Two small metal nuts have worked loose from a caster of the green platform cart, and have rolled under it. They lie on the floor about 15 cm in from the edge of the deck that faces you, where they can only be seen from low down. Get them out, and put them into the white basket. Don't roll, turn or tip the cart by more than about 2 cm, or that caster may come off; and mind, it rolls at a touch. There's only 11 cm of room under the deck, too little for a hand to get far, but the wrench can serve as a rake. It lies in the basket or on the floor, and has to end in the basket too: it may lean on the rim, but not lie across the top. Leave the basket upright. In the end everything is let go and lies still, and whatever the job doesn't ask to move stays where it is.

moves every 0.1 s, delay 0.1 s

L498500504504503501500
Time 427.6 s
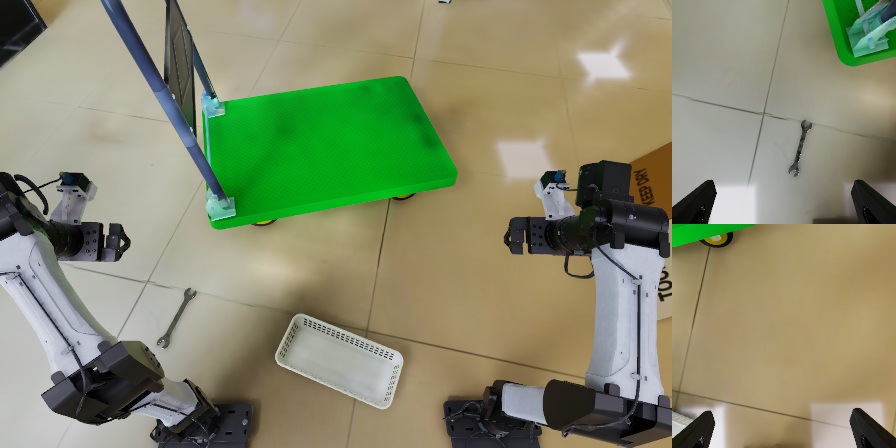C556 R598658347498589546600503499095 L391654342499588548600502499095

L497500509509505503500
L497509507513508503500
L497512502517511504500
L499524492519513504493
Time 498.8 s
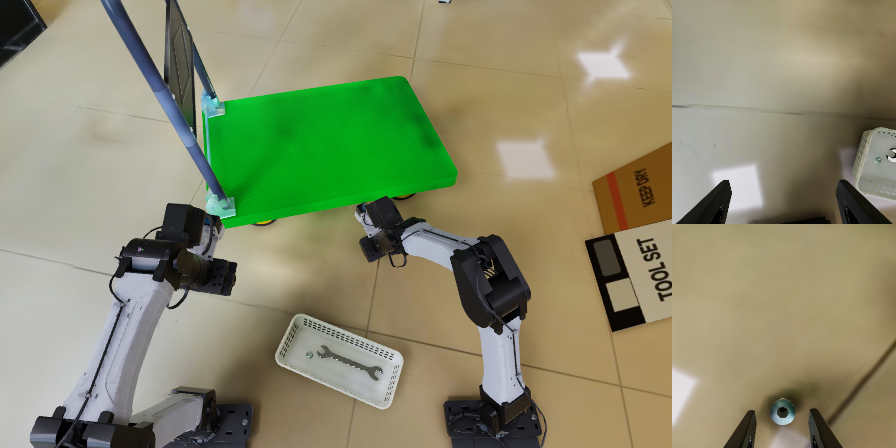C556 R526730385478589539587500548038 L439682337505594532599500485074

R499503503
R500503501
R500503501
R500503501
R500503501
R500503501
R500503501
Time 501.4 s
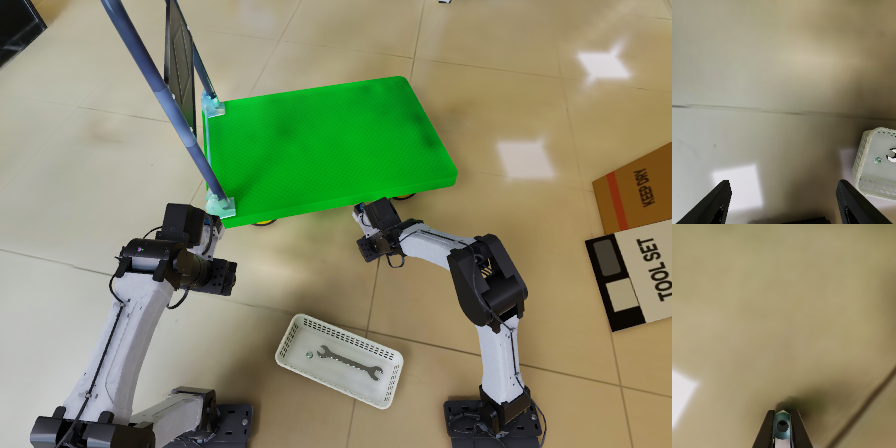C556 R524730385476588540587501549012 L439682337505594532599500485074

R501501499
R501502499
R501502499
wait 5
R504499495498501499490
R506497491496501498490
R509488482494505497490
R511480474493509497490
R506471457491516497490
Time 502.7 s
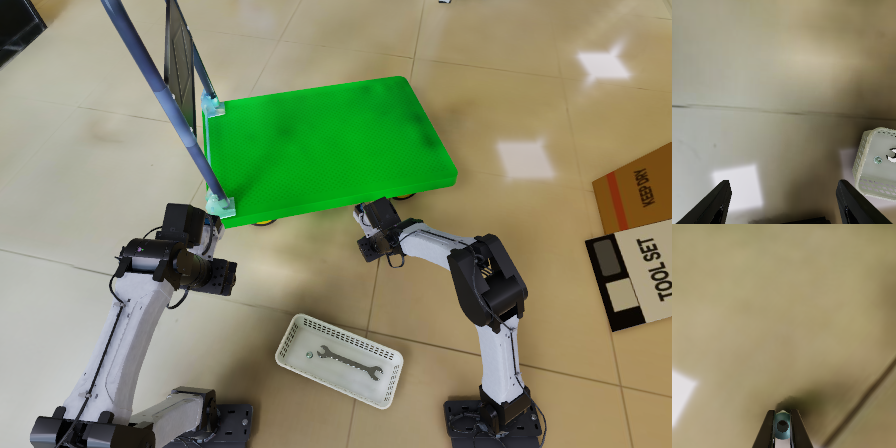C556 R527730384481590538589500546012 L439682337505594532599500485074

R499463444490520499490
R485457429491523501490
R477453423493525503490
R474452420494528504490
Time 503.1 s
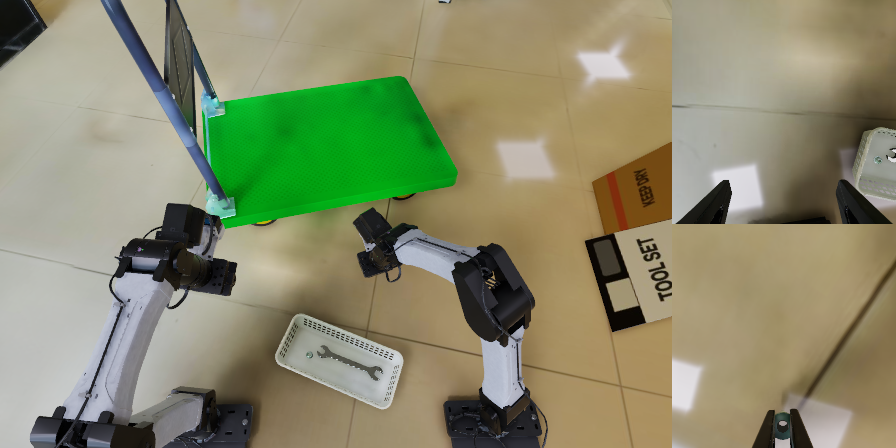C556 R526726363495596527595496530012 L439682337505594532599500485074

R475456419494530505490
R476460419493532505490
R477462419492532505490
R475462421492533505490
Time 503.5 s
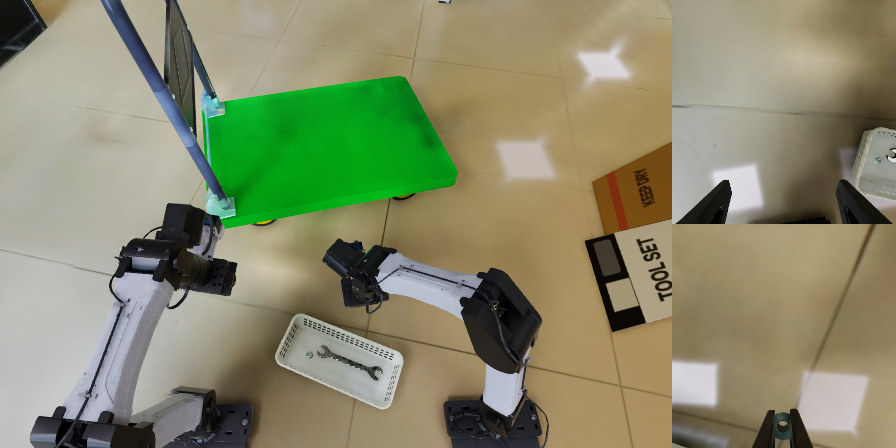C556 R518719336505598518599494508012 L439682337505594532599500485074

R470460423494533507490
R462462430495529511490
R459469433495525513490
R462484451496518514490
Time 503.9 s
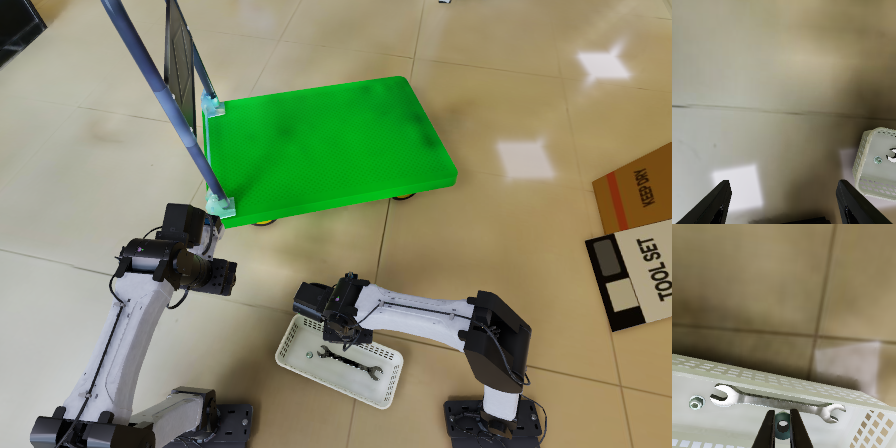C556 R508713313507599513599495486012 L439682337505594532599500485074

R464497466496512515490
R476516485497508512490
R483528497497506510490
R494532502497504506490
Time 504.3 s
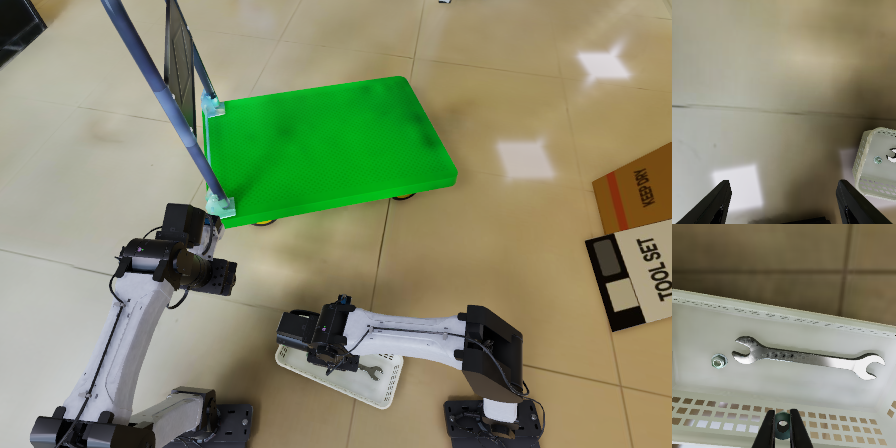C556 R503718305505599511598498479012 L439682337505594532599500485074

R496530504497503506490
R496518504498503506490
R495509502498502506490
R491500500498501507490
